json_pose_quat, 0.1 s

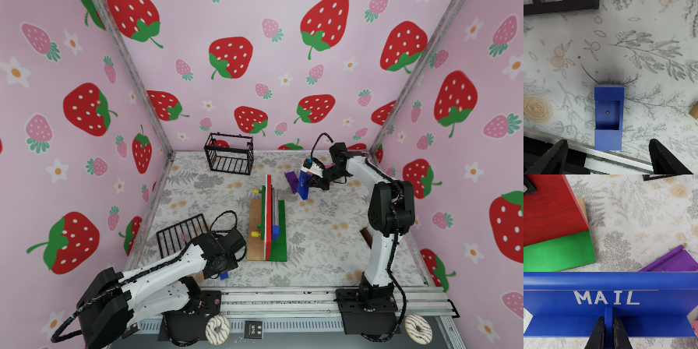R 430 -148 124, 11 66 -75, 96 -26 -8, 7. L 107 209 56, 11 5 -99, 34 -94 -1, 70. Camera -117 65 878, 62 -1 -78, -1 -100 0
{"right": {"position": [0.430, -0.148, 0.124], "rotation": [0.246, -0.752, -0.555, -0.257], "gripper": 0.007}, "left": {"position": [0.107, 0.209, 0.056], "rotation": [0.015, -0.983, -0.175, -0.059], "gripper": 0.070}}

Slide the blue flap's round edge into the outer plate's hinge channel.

{"right": {"position": [0.444, -0.102, 0.149], "rotation": [0.301, -0.685, -0.578, -0.326], "gripper": 0.000}}
